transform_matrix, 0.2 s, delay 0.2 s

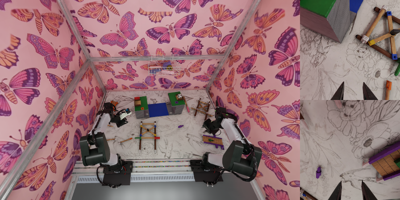R 231 -345 94, 21 16 -96, -78 -56 -26, 30. L 300 266 118, 29 -50 -82, -87 -50 0, 27. Camera -121 73 886, 64 0 -77, -2 -100 -1
right matrix: 0.582 -0.785 0.213 0.231 -0.813 -0.561 0.155 -0.345 -0.002 -0.264 -0.965 0.094; gripper: 0.030
left matrix: 0.410 -0.866 0.286 0.300 -0.707 -0.500 -0.500 0.266 0.577 0.003 -0.817 0.118; gripper: 0.027

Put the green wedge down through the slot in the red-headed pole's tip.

right matrix: -0.002 -0.999 0.039 0.177 -0.996 0.006 0.092 -0.392 -0.092 -0.039 -0.995 0.076; gripper: 0.029
left matrix: 0.409 -0.867 0.285 0.300 -0.708 -0.498 -0.501 0.265 0.577 0.003 -0.817 0.118
